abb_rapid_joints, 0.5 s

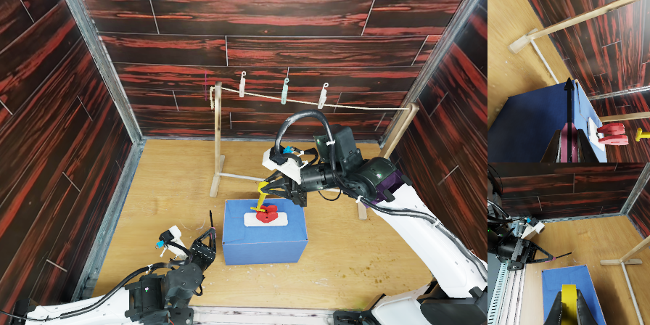R joints 41 84 99 -53 -37 -25, 236 9 382, 11 86 -49, 99 -13 -2, 13. L joints -71 27 16 -9 -54 -85, 192 156 200, 94 -28 -21, 8 -41 91, 17. Camera -101 53 893, 63 2 -78, 3 -100 0
T_ROB_R: MoveAbsJ [40.6,84.4,99.4,-53.1,-37.1,-25.4], vmax, fine, tool0;
T_ROB_R: g_MoveTo 13.0;
T_ROB_L: MoveAbsJ [-71.2,27.3,15.8,-8.6,-53.8,-84.6], vmax, fine, tool0;
T_ROB_L: g_MoveTo 17.2;

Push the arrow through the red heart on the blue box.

T_ROB_R: MoveAbsJ [38.1,93.9,117.5,-78.0,-40.7,-43.4], vmax, fine, tool0;
T_ROB_R: g_MoveTo 0.0;
T_ROB_L: MoveAbsJ [-93.9,38.4,24.8,-21.2,-75.8,-110.5], vmax, fine, tool0;
T_ROB_L: g_MoveTo 4.0;
